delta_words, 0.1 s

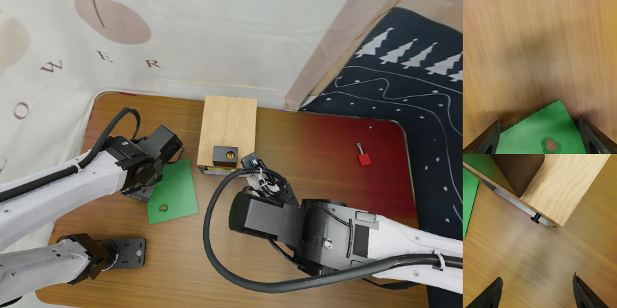R 72 500 41, -18 92 36, 88 -1 48, 70. L -225 594 101, -28 95 10, 31 -1 95, 80. Camera 609, 2 96 27, 100 -2 0

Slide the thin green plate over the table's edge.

R right 0 tipaway 0 close 1 L right 14 down 3 near 17 tipnear 2 ccw 2 tipright 3 close 1
